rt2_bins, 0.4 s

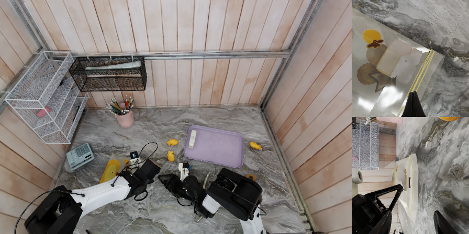R 267 42 46, 51 81 -29, -5 -31 -95, 57. L 298 144 50, 58 14 -80, 28 -96 4, 0. Camera -61 -26 894, 64 0 -77, -2 -100 -2

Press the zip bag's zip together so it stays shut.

0 128 128 128 128 128 128 97 128 128 127 128 128 128 255
